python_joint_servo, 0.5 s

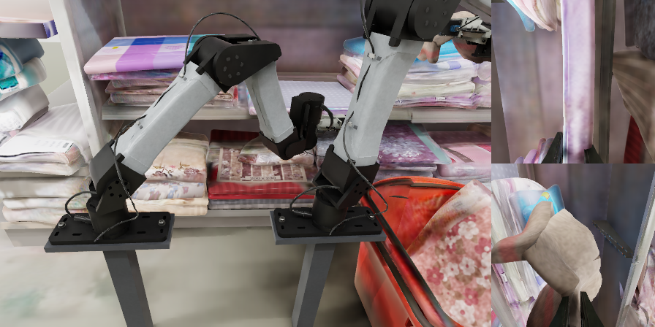R joints -73 96 79 -6 -72 -110, 274 -551 224, 99 0 -12, 12 -2 99, 12. L joints -62 140 74 65 -47 90, 374 -244 -12, 96 -27 -1, 0 1 -100, 18. Camera -415 3 319, 84 -8 -54, -8 -100 3
right.servo_j([-1.275, 1.677, 1.385, -0.097, -1.257, -1.923])
right.gripper.move(0.012)
left.servo_j([-1.081, 2.450, 1.298, 1.143, -0.815, 1.572])
left.gripper.move(0.018)

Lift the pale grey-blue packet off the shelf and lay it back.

right.gripper.move(0.000)
left.servo_j([-1.089, 2.384, 1.278, 1.150, -0.821, 1.659])
left.gripper.move(0.000)
